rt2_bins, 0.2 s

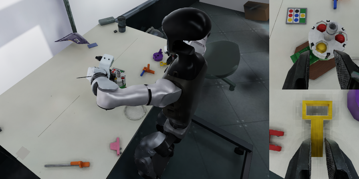R 182 -363 25, 42 25 -87, 51 -86 0, 13. L 304 54 208, 14 -70 -70, -98 -20 0, 27. Camera -109 506 825, 34 -54 -77, -84 -53 0

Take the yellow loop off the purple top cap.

0 128 128 128 128 128 128 254 128 128 128 128 128 128 173
